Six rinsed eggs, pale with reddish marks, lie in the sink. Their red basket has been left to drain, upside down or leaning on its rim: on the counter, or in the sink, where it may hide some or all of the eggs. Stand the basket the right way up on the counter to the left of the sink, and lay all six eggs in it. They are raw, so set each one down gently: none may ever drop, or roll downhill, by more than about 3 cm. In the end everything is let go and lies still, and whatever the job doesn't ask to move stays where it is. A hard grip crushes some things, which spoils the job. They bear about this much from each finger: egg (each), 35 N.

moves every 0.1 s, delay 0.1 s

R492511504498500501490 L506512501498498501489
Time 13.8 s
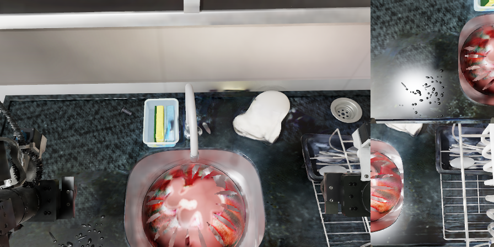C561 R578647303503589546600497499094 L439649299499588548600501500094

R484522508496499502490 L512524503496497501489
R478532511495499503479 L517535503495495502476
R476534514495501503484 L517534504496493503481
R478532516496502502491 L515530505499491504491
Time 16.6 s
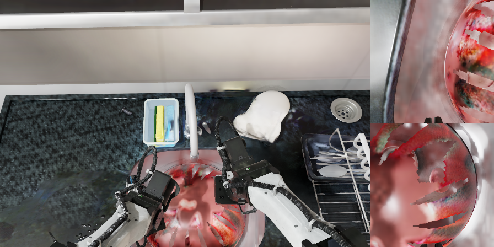C561 R529717320489598517599510502007 L471727301478597514594517529003

R496515496496501499500 L495511495498499504500
R497514496497502499500 L494510494498499504500
R497514496497502498500 L493512493497499505500
R497515496497501498500 L493513492497499505500
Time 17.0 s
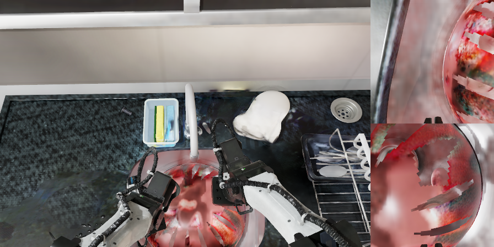C561 R528720320490598515599510501007 L472729301478597515594516530003

R498516495496501497500 L493513493497499505500
R500513495497501497500 L493509493497499505500
R501510495497501498500 L493506494498499505500
R501507496498501498500 L493504494498499504500
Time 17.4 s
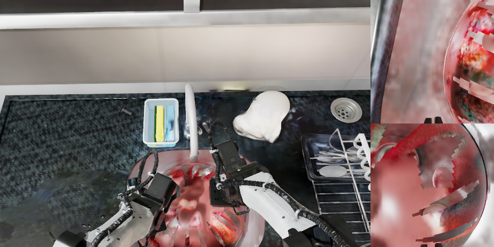C561 R527723319490599514599510501007 L471732301478597514594517530003

R501506496498501498500 L493504493498499504500
R502507495498501498500 L493504492497500505500
R502507495497501498500 L493504492497500505500
R502507495497501498500 L494503493497500504500
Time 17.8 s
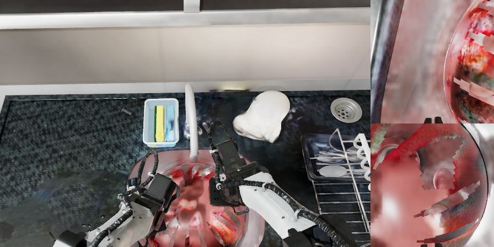C561 R527723320490598514599510501007 L471732301478596514594517530003

R502505496498501498500 L495502493497500503500
R502502497 L497501494497500502500
R502500498 L498501494
R502500498 L498501495
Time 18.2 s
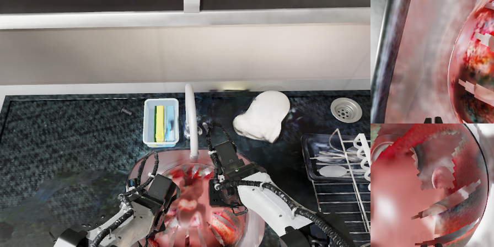C561 R527724319491599513600509500007 L470733301475596514593520531003

R501500498 L498500496
R501500498 L499500498
hold
hold
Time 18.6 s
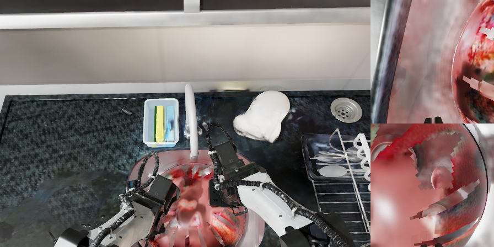C561 R527724319491599513600509500007 L470733299474596512593521530003

hold
hold
hold
R500502500500500500493
R500505499500500500493
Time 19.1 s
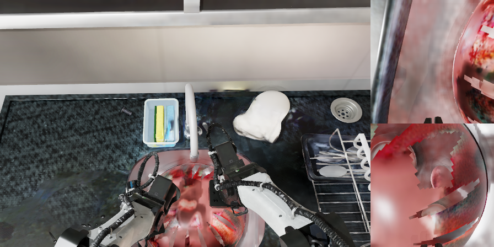C561 R527724319492599513600508500003 L470733299474596511593522530003

R500507499
R500509499
R500509501
R500510503
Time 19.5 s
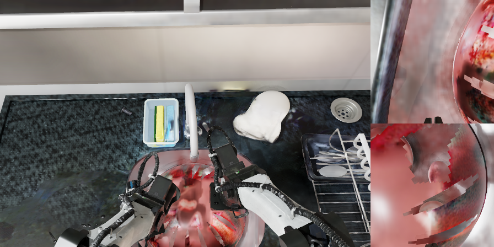C561 R528726317492599511600508500000 L470733299474596511593522530003

R501510504
R503509505
R505507505
R506507506
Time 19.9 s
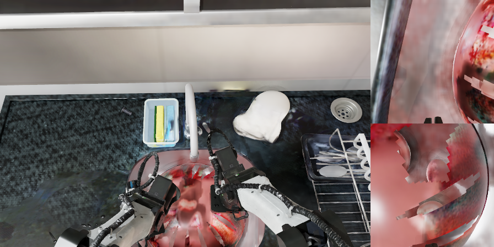C561 R528728316493599511600508500000 L470733299474596511593522530003

R507507506
R509509505
R510511505
R500500500500500500500
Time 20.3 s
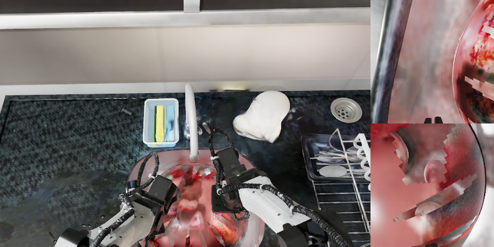C561 R529729317493599511600508500000 L470733299474596511593522530003

R500500500
hold
R501500502
R501500502
R501500502
R501500502
R501500502
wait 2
R501501501
R502502501
R503503500
R503504500
R504505500
R505506500
R505506500
R504505500
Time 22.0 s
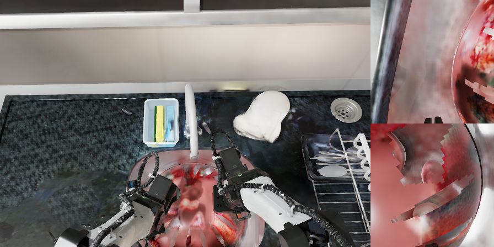C561 R530729317493599511600507499000 L470733299474596511593522530003

R504505500
R503505500
R502505500
R502504500
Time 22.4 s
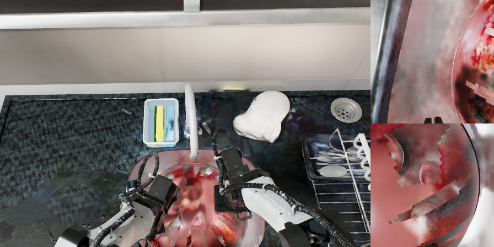C561 R531729317493599511600507499000 L470733299474596511593522530003

R501504499
R501504499
R501504499
R501503499
R500503499
R500503499
R502504500
R504505499
R505506499
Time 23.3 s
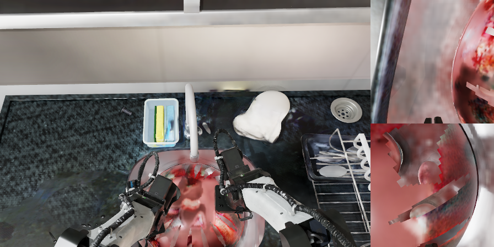C561 R531730317493599511600507499000 L470733299474596511593521530003

R506507499
R506508499
R506508499
R505506501
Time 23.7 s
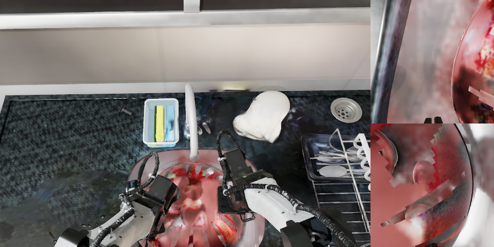C561 R534732316493599511600507499000 L470733299474596511593521530003

R503503504
R503502504
R503502503
R501502502
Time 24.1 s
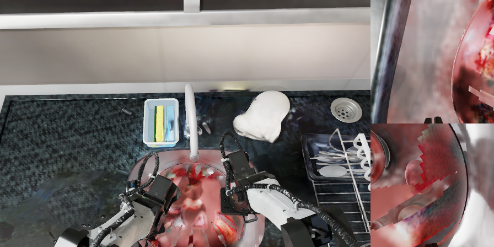C561 R535733316494599511600506499000 L470733299474596511593521530003

R499500503
R498499503
R498499503
R498499503
R498499502
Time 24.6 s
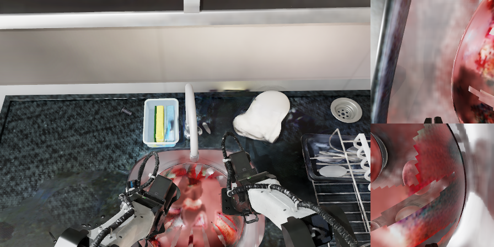C561 R536734316494599511600506499000 L470733299474596511593521530003

R498499502
R498499502
R498499502
R499499502
R499498502
R499498502
R499498502
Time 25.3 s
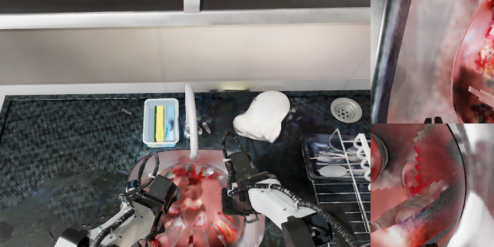C561 R536734316493599511600507500000 L470733299474596511593521530003

R499498502
R499498502
R499498502
R499498502
R499499502
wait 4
R503501502
R506503504
R509506504
